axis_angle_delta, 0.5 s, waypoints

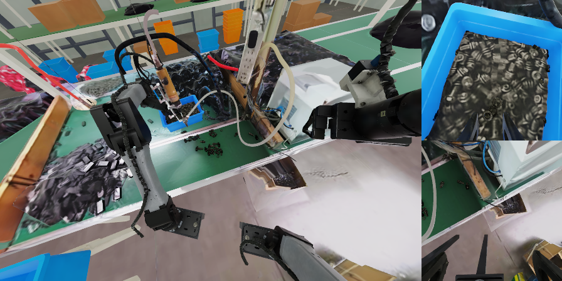R 270 -224 302, 46 -1 -89, 1 -100 2, 93. L 513 333 77, 47 -43 -77, -67 -74 0, 28. Camera 56 1 550, 50 17 -85, 19 -98 -8

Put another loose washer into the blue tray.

right position: 0.0 0.0 0.0
left position: -9.7 2.3 7.5; rotation: 0.01 -0.31 0.95 24.4; gripper: 2.9
